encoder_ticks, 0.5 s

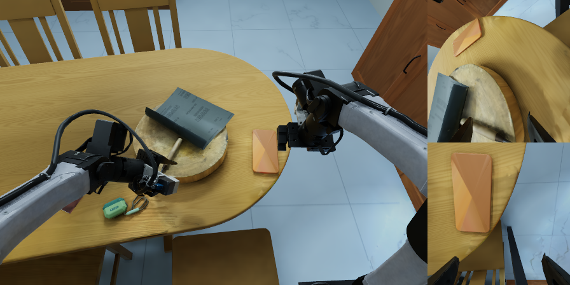R joints 15 102 85 -61 4 17, 366 -224 127, 21 0 -98, -5 -100 -1, 92. L joints -14 88 52 -25 39 98, 306 123 112, 21 -70 -68, -77 31 -56, 58. Camera 8 18 709, 55 -2 -83, -4 -100 0
2213,3212,3011,1352,2092,2247,92,1886,3048,2635,1758,2496,3169,58

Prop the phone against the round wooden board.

2258,3355,3106,1376,2097,2321,92,1835,3142,2681,1875,2664,3259,57
